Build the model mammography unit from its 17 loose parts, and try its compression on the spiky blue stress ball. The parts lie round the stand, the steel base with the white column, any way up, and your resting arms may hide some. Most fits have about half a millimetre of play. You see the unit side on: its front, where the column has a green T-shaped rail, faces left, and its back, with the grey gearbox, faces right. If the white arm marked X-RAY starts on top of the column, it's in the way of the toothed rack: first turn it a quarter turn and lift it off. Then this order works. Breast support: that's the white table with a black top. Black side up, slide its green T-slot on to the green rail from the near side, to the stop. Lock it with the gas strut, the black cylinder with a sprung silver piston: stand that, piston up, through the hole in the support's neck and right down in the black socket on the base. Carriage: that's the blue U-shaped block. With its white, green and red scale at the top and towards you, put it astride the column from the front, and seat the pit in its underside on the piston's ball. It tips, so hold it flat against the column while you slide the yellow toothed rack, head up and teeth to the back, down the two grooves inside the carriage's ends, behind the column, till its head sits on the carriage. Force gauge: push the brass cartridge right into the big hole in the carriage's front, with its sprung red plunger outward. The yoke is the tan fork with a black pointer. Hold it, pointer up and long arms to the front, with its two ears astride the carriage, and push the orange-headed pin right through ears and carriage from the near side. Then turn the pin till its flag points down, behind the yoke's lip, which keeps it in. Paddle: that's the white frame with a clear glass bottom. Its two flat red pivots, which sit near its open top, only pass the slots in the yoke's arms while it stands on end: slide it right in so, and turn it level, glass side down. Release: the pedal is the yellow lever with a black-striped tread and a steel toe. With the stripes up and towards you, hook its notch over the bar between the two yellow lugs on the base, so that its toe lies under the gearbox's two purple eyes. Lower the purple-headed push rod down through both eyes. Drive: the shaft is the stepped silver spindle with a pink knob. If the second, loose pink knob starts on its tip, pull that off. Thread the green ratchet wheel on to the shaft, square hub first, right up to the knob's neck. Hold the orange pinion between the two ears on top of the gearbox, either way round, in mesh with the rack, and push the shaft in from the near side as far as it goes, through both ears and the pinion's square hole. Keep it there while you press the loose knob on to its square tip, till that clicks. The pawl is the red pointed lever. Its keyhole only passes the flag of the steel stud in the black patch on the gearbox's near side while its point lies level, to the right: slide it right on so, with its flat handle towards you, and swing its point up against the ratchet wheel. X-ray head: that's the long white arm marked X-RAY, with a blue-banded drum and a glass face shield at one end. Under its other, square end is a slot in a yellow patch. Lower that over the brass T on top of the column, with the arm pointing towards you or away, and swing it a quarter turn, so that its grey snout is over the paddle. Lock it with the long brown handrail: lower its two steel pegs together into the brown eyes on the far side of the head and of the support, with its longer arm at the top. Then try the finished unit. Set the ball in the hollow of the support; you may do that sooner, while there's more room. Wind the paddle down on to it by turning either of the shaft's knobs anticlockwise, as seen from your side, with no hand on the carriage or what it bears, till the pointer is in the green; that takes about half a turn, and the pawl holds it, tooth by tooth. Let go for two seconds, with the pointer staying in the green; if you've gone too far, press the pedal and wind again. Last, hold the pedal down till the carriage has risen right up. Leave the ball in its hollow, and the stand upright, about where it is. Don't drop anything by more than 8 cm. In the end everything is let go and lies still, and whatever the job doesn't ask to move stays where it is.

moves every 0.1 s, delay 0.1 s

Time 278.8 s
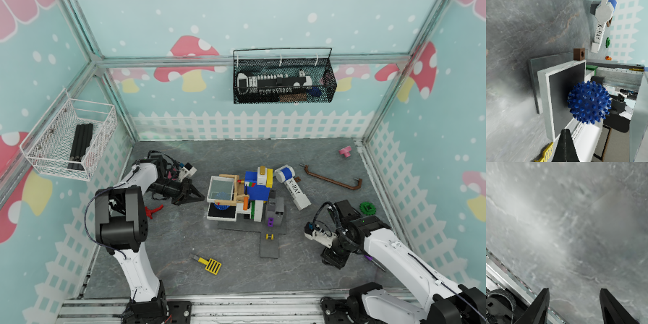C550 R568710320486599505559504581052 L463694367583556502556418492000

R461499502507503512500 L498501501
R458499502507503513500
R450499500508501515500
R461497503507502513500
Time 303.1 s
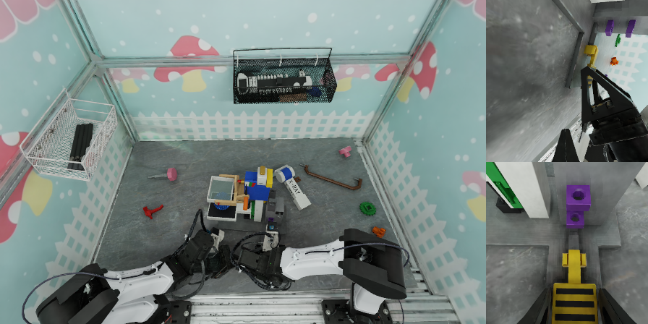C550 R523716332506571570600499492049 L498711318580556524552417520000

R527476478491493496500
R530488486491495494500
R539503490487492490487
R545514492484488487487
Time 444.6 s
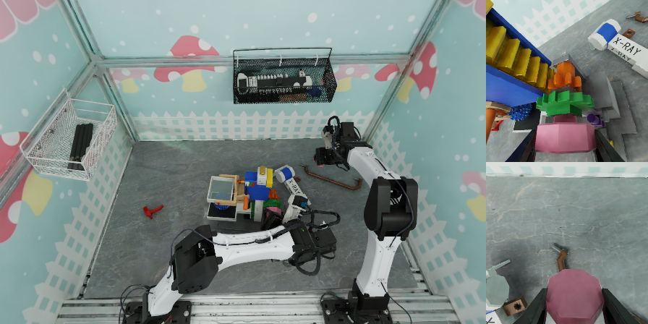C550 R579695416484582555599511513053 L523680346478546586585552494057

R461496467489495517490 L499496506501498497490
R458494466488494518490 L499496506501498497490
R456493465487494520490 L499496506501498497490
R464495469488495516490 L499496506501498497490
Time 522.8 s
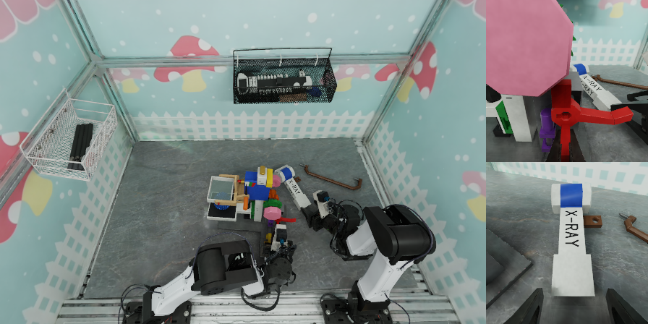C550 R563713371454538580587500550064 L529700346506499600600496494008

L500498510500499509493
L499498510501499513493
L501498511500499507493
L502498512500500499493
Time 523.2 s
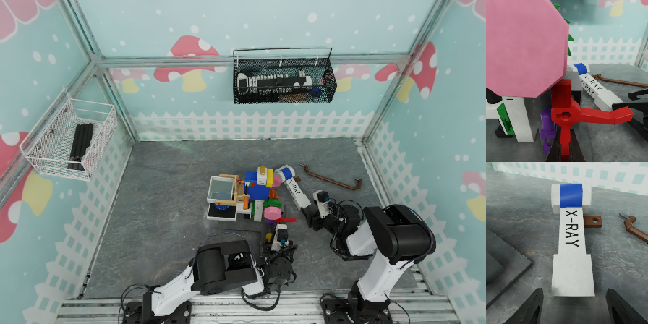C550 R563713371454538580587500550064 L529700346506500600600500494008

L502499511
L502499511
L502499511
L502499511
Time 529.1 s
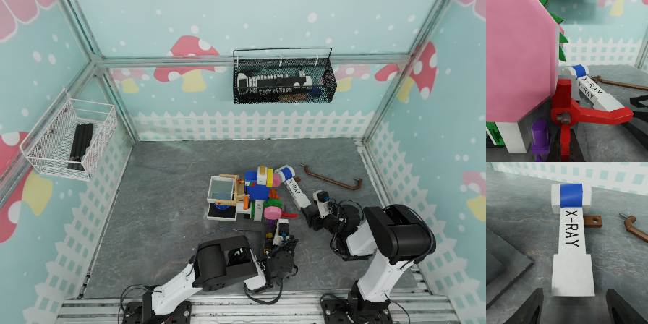C550 R563713371454538580587500550064 L531700351507500600600499493008

L500500502
L500500502
L500500502
L500501502
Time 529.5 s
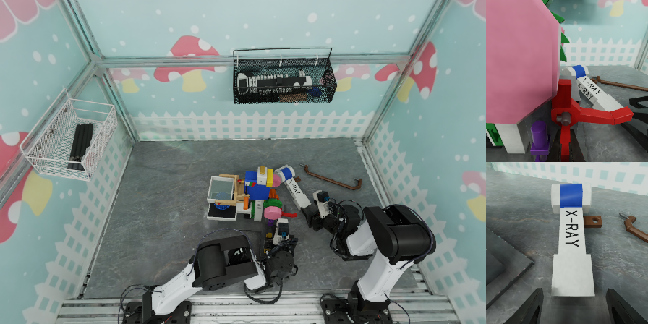C550 R563713371454538580587500550064 L531700351507500600600497493008

L500501502
L500500502
L500500502
L500500502
L500500502
L500500502
L500501502
L500500502
L500500502
L500500502
L502500501499501494493
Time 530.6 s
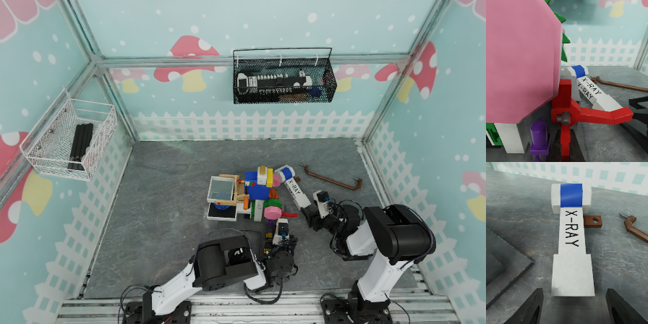C550 R563713371454538580587500550064 L531700351507500600600497493008

L503500500498501486493
L505500499497501479493
L505499499497501476493
L506499499497502475493
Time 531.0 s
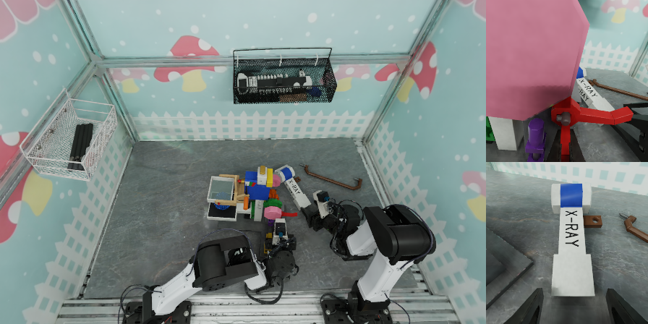C550 R563713371454538580587500550064 L532700351507500600598483493008

L507499498497502475493
L507498498497502471493
L508497498497502465493
L510496498497503460493
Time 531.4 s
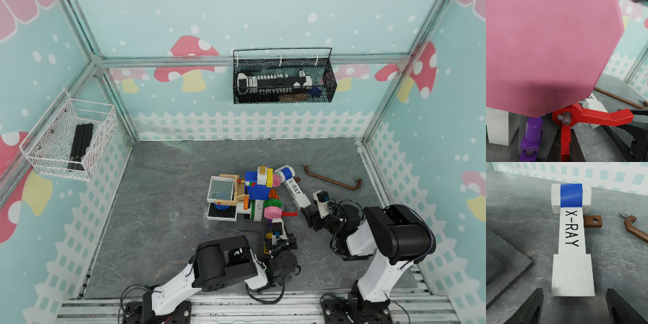C550 R563713371454538580587500550064 L532700351506501600596472495009

L511496498497503456492
L512495497497504454491
L513493497497505452490
L513492497498505451490
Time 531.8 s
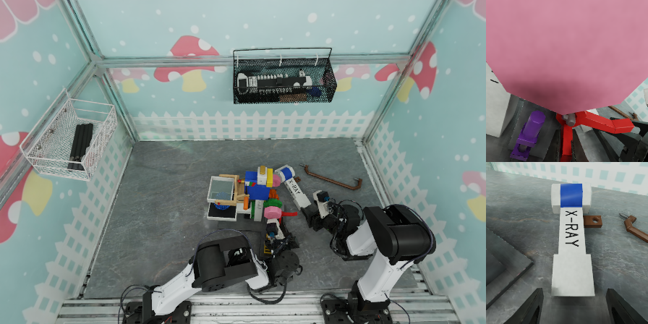C550 R563713371454538580587500550064 L532700351504502600588453497012

L514491497498505450490
L514490497498505449490
L515489497498506448490
L516488497498506447490
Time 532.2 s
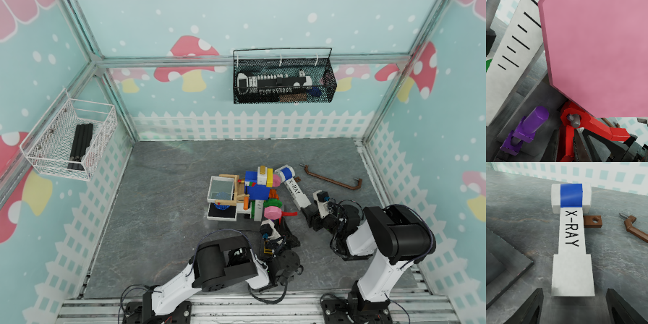C550 R563713371454538580587500550064 L533700351504502600574432499015

L513487496499505452490
L504494496498502464493
L503495497498501468493
L503495496498501470493
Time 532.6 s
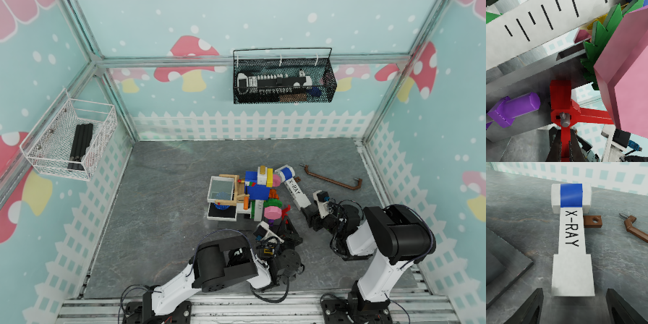C550 R563713371454538580587500550064 L536697351509501600536407498008

L502495497498501472493
L501496497498501480493
L501498497499501488493
L501499497499500495493
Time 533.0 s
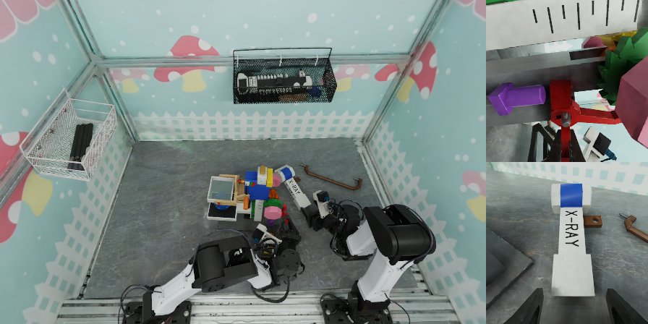C550 R563713371454538580587500550064 L537695351509500600511401499008

L501500497
L501500497
L501501497
L501501497
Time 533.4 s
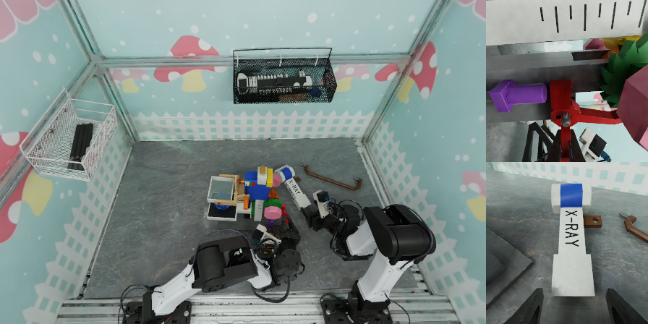C550 R563713371454538580587500550064 L537695351509500600506400499008

L501501497
L501501497
L501501497
L500501497
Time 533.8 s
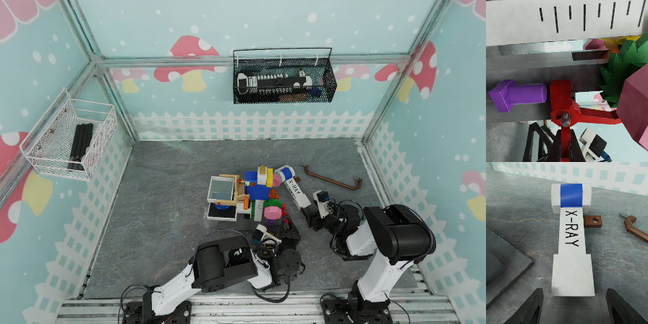C550 R563713371454538580587500550064 L537695351508500600507400500008

L500501498
hold
L499501499500500501514
L499501499500500500510
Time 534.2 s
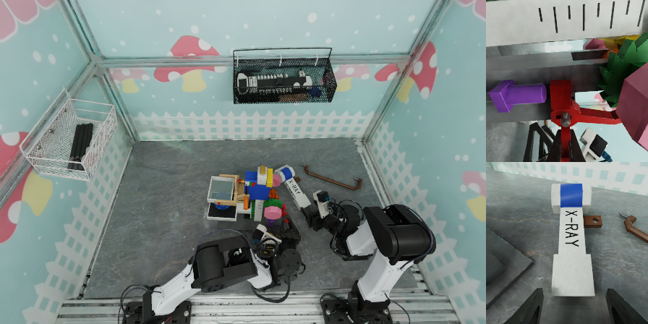C550 R563713371454538580587500550064 L537695351508500600507400500009

L499501500500500501507
hold
L499502500
L499502499
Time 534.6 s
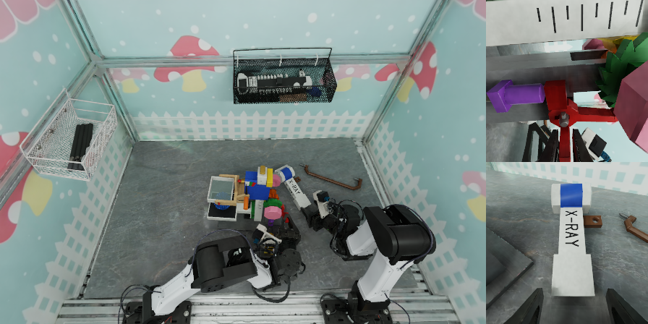C550 R563713371454538580587500550064 L537695351508500600507400500017

L499502500
L499502500
L499502500
L499502500
L499502500
L499502500
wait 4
R495503509499499500500
R491505516
R488507521499499501500
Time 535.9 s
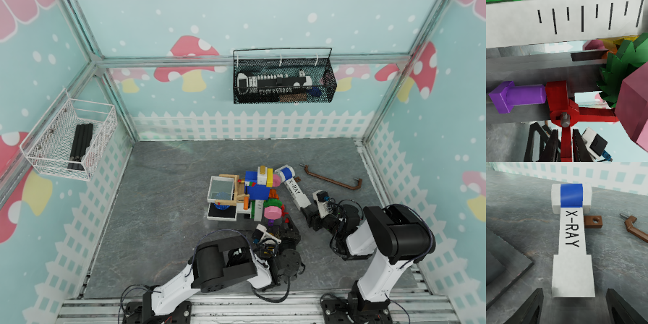C550 R562713372453537580586500550064 L536695351508500600508400500017

R491507516
R494506513
R495503512
R495502513
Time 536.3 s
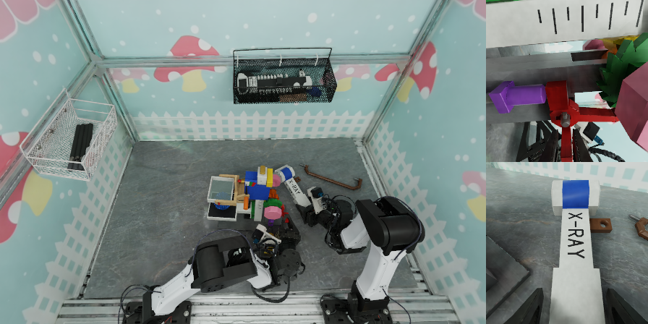C550 R559715377452539579586501552064 L536695351509500600508400500017

R496502512
R497502510
R497501510
R497501510
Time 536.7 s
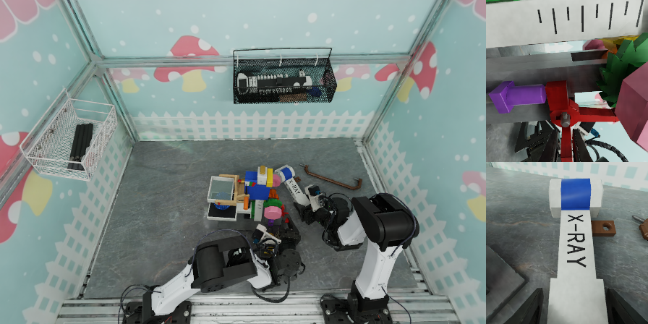C550 R557717379452539579586501552064 L536695351509500600508400500017

R497501511
R498500508
R499498506
R500497504
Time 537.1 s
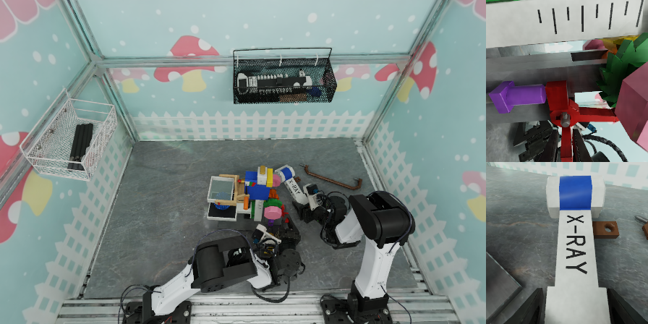C550 R556718381452539579586502551064 L536695351509500600508400500017

R500497504
R500497504
R500497504
R500497504
R499499503
hold
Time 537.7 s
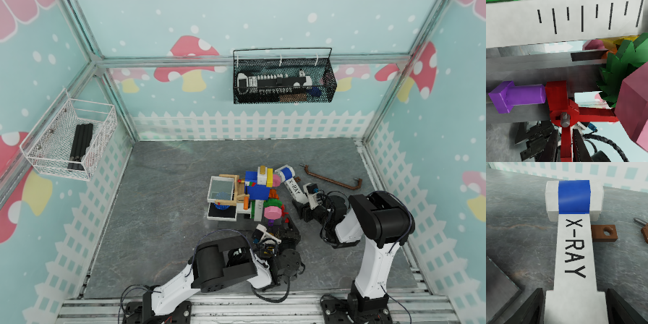C550 R556717382452538579586502551064 L536695351509500600508400500017

hold
hold
hold
R500500500500500500460
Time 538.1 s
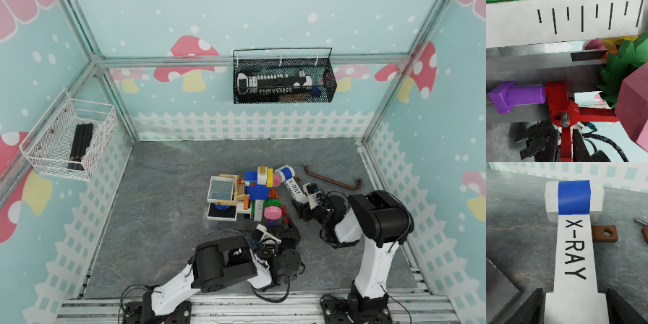C550 R556717382452538579586502551064 L536695351509500600508400500017

R500500500500500500460
R500500500500500500460
R500500500499500500460
R500500500500500500460
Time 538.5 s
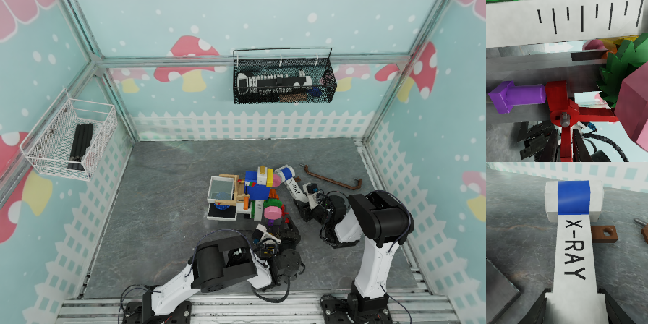C550 R556717382452538579586502551048 L536695351509500600508400500017

R500493500
R500486500
R500478500
R500472500
R500474501
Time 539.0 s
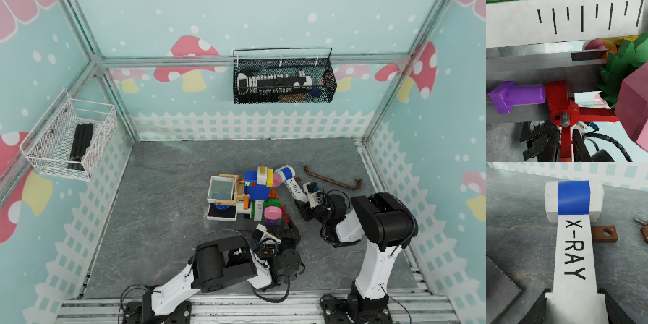C550 R556716382453541578586503550048 L536695351509500600508400500017

R499477503504499501490
R499479505505499501490
R498480506506499501490
R498480506506499501490
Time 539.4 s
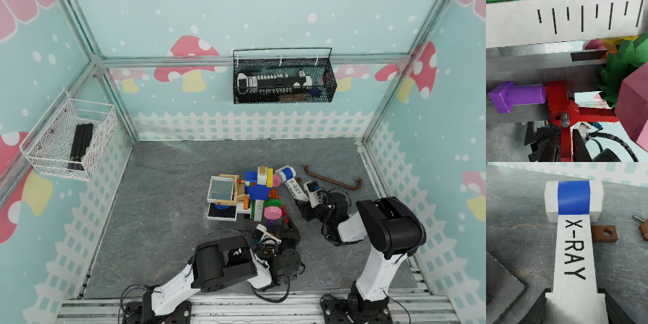C550 R557715381454543577587504550048 L536695351509500600508400500017

R499480506506499501490
R499481506506499501490
R498482506507499501490
R498483507507499501490
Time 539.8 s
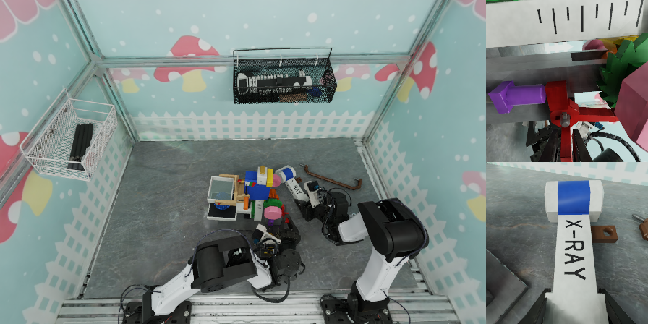C550 R557714380454544577587504550048 L536695351509500600508400500017

R498484507507499501490
R498485506507499501490
R498487505506499501490
R499491503505499501490
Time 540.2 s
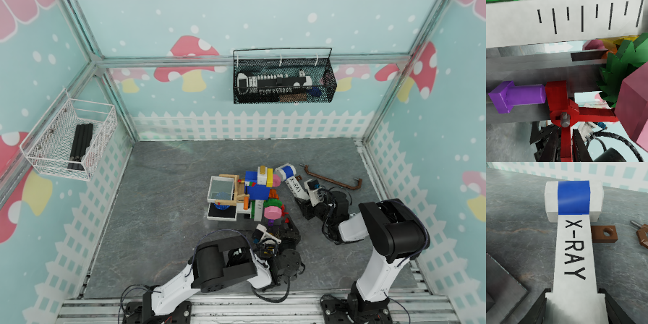C550 R556712381453542578586503550048 L536695351509500600508400500017

R499495502
R500498501
hold
R501503499
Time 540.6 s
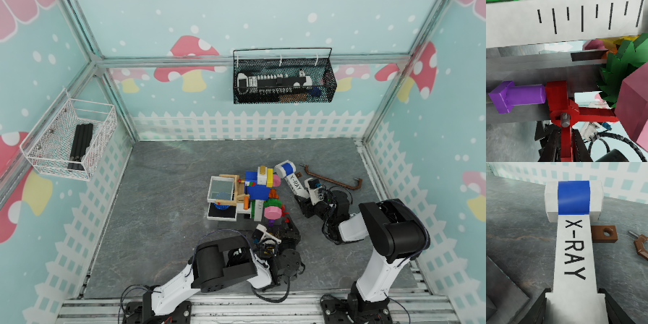C550 R556709382452538579586502551048 L536695351509500600508400500017

R500504499
R500504499
R501504499
R501504499
R501504499
R500504499
R501504499
R496489500497501500490 L499500491
R492475501497503500490 L498500482
R489461502496504500490 L496500474
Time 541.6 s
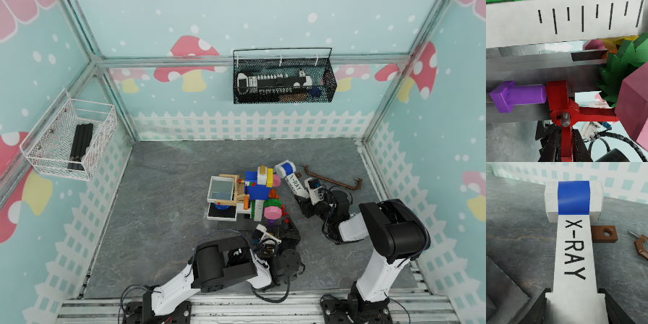C550 R556709382452539579586502551048 L536695350509500600508400500017

R491465503498504500490 L497498479
R493468500496506500490 L491488481499500500500
R496476495491508500490 L485480481498500501500
R495476491488508499490 L482473478498501502500
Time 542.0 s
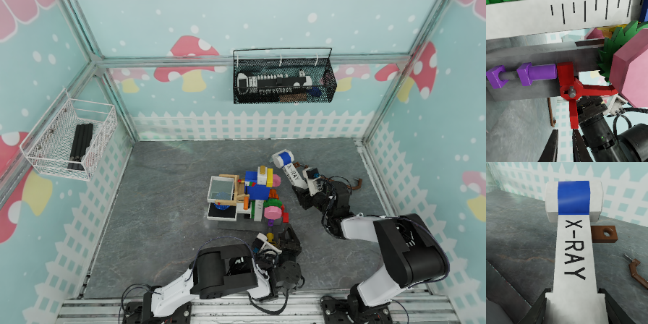C550 R551694384453536581587501550048 L536697342513502599511401500017

R492460490489510499490 L475457481497503502500
R492448490489512499490 L468450484495506504500
R491443489488515499490 L457447494495506505500
R493444488487518498490 L455449501494506504500
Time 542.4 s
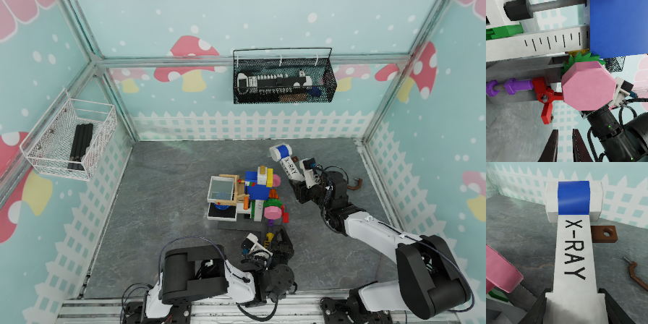C550 R545679382457541581589504546048 L527683336517504598513401502017

R493451488485520496490 L452460508494507506500
R494457486484521494490 L450469513494507507500
R493460484484521493490 L450472516494509507500
R492463483485522493490 L453473517495512507500
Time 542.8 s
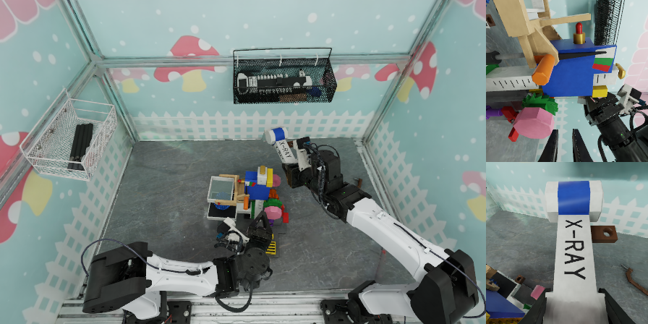C550 R536655380465545582593507536048 L511665339523508597511401505017

R490470479485523492490 L454475520495514507500
R489475475485524492490 L457478521495516508500
R490485477487525491490 L476491512495514509500
R495494482489525491490 L496503501495512509500
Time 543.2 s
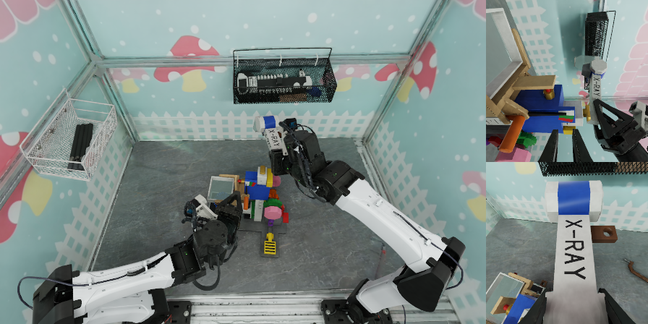C550 R523638375474552581597510524048 L492653348528510595510401507017

R503502487491524490490 L511508494496510507500
R510506490492522489490 L509502495498506504500
R517506492495519489490 L504494497500503501500
R518508492497516489490 L502491498
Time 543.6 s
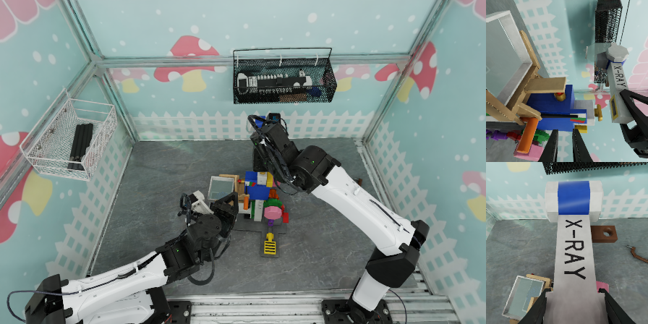C550 R514635372485559579599512510048 L493657348536517592519402511017

R518510492498514489490 L500490499
R515510494499513489490 L500491499
R513510495499512489490 L499494499
R513509496500511489490 L498496500
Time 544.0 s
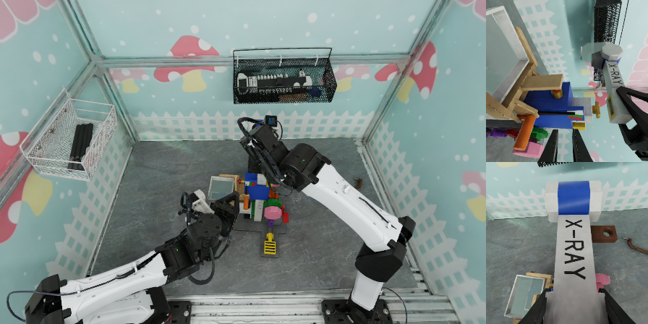C550 R512637370491563577599511503048 L493655347537517591519402510017

R515507496500511489490 L498497501
R516506496501511489490 L498498501
R517504497501510489490 L499499501
R519504498502509488490
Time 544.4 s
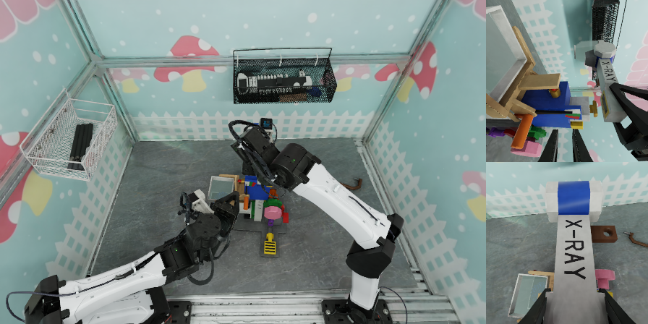C550 R510639369493564576599512499048 L493654347537516591518402510017

R521503499502508488490
R522502499502508488490
R521502499503508488490
R521501499503507488490
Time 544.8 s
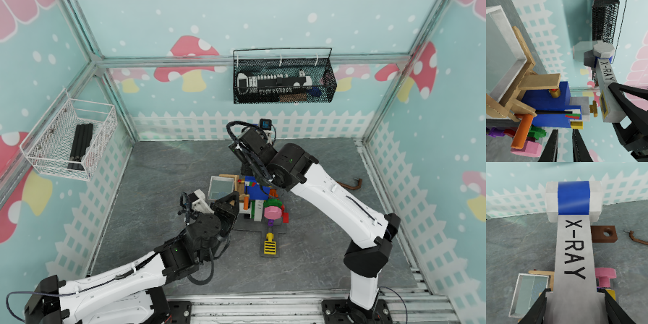C550 R510639369494565576599512498048 L493654347537516591518402510017

R521501499503507488490
R520502499502506488490
R517501500502506490490
R514501501502505492490
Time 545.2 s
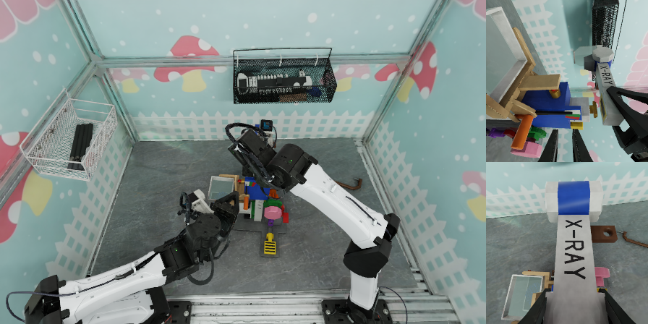C550 R512640368499565576600507496048 L493654347537516592518402510017

R510499501502503495490
R507497500502502497490
R504498500
R502498500
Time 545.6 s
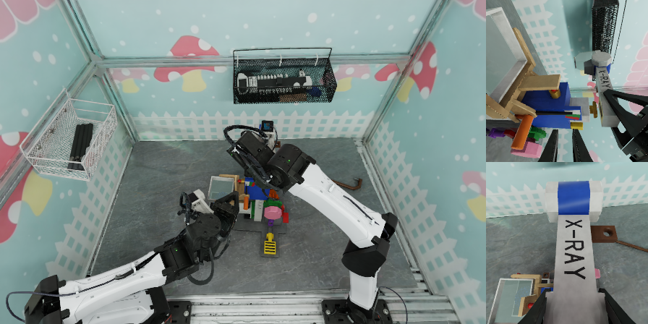C550 R514640369505563577600501492048 L493654347537516592518402510017

hold
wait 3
R499501499
R499503498500498500490
R499503498
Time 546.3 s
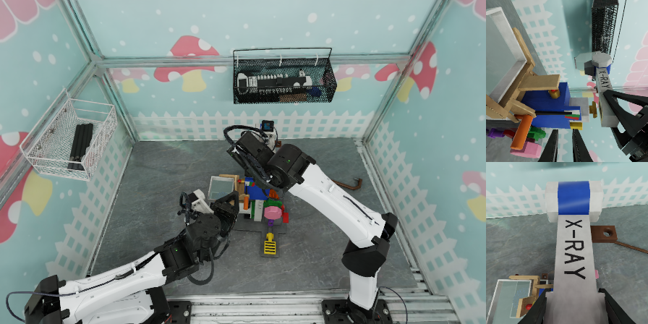C550 R515640369506563578600501492048 L493654347537516592518402510017

R499502498
R499496499
R500494499
R500494499
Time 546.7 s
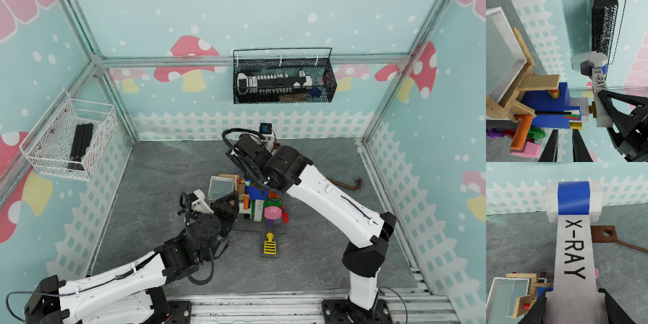C550 R514642369507564577600499492048 L493654347537516592518402510017

R500494499
R500494499
R500496499
R500498499
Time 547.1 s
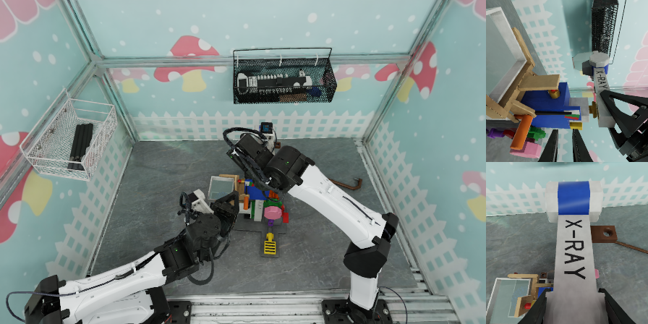C550 R515641369506563578600500493048 L493654347537516592518402510017

hold
R499502500
R498502500
R499502500
R499502500
R499502500
R499502500
R499502500
R499502500
R499502500
R499502500
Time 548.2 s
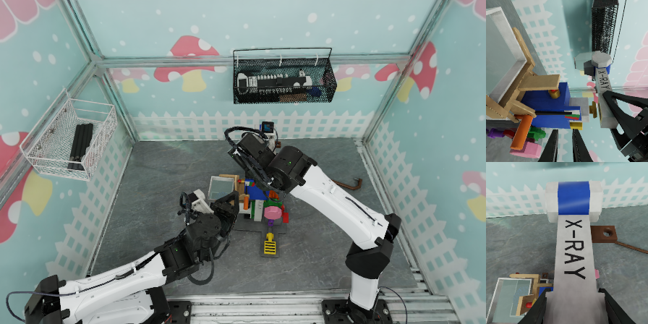C550 R515640368505562578600501493048 L493654347537516592518402510017

R499501501
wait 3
R499502500
R500504500
R500505500
R500506500
R501504500
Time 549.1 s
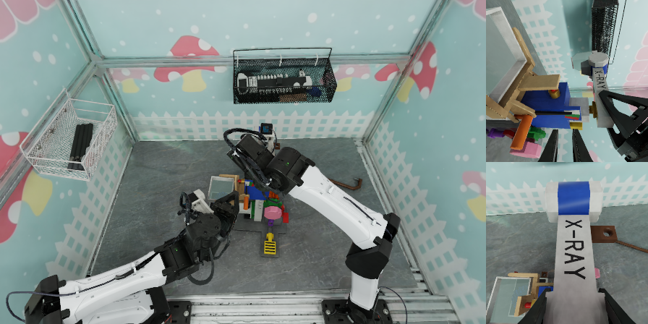C550 R514642368505563577600500494048 L493654347537516592518402510017

R501504500
hold
R501495499502501503490
R502494499
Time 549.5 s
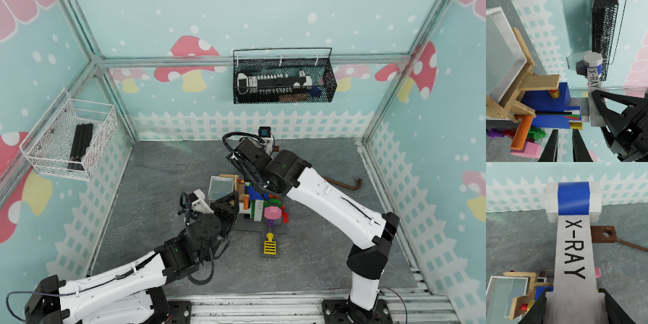C550 R514645369506564577600499494048 L493654347537516592518402510017

R502494499
R502494499
R502494499
R502495499
R501495499
R501497499
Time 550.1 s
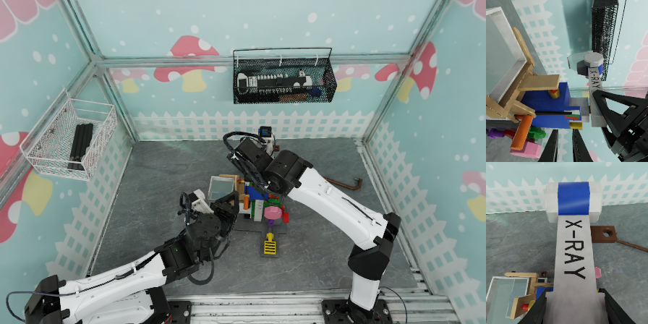C550 R514644369505563577600500493048 L493654347537516592518402510017

hold
hold
hold
R501502500
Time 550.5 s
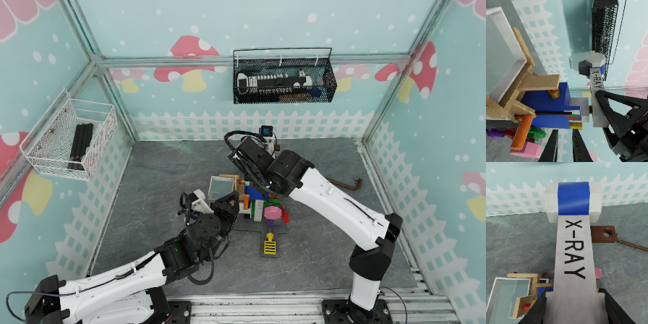C550 R514644368505563578600502493048 L493654347537516592518402510017

R500504500
R501506500
R501506500
R501504500
R501502500
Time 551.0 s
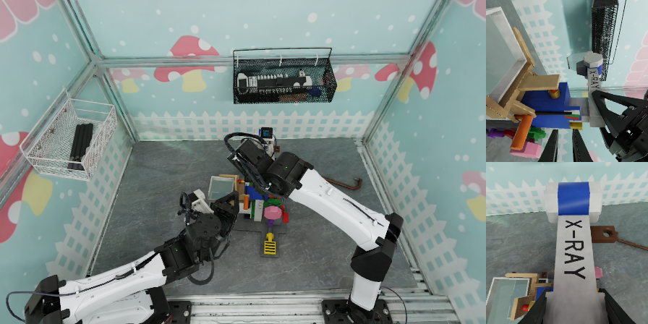C550 R514645368505563578600502493048 L493654347537516592518402510017

R501502500
R501502500
hold
R501502500
R501502500
R501502500
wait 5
R500500500499495499505
